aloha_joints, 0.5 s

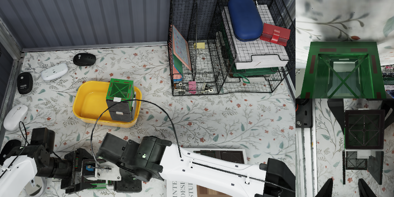R joints 66 104 88 -54 -8 -23, 147 92 133, -1 37 -93, 100 1 -1, 38. L joints 1 77 36 -51 44 -87, 182 187 62, 0 -72 -70, 100 0 0, 77. Camera -5 11 864, 49 -1 -87, -5 -100 -1
[0.026, 1.344, 0.629, -0.889, 0.769, -1.524, 0.86, 1.154, 1.821, 1.545, -0.942, -0.143, -0.393, 0.43]

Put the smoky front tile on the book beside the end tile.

[0.025, 1.341, 0.629, -0.886, 0.734, -1.527, 0.40, 1.169, 1.846, 1.477, -0.883, -0.105, -0.392, 0.43]
